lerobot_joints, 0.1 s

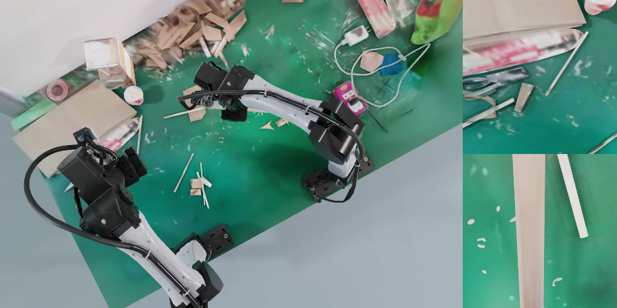R joints 31 108 83 -66 1 -26, 299 -52 81, 1 0 -100, 84 -55 1, 8. L joints 12 78 99 -85 6 11, 276 273 301, 46 1 -89, 0 -100 -1, 92. Camera 87 71 1225, 9 -5 -99, -48 -88 0
{"right_j1.pos": 31.1, "right_j2.pos": 107.8, "right_j3.pos": 83.2, "right_j4.pos": -65.6, "right_j5.pos": 1.1, "right_j6.pos": -25.7, "right_grip.pos": 9, "left_j1.pos": 12.1, "left_j2.pos": 77.5, "left_j3.pos": 98.8, "left_j4.pos": -84.5, "left_j5.pos": 5.6, "left_j6.pos": 10.9, "left_grip.pos": 100}

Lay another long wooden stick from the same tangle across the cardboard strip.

{"right_j1.pos": 34.9, "right_j2.pos": 116.5, "right_j3.pos": 93.5, "right_j4.pos": -69.0, "right_j5.pos": 1.0, "right_j6.pos": -28.0, "right_grip.pos": 0, "left_j1.pos": 12.1, "left_j2.pos": 77.5, "left_j3.pos": 98.8, "left_j4.pos": -84.5, "left_j5.pos": 5.6, "left_j6.pos": 10.9, "left_grip.pos": 100}
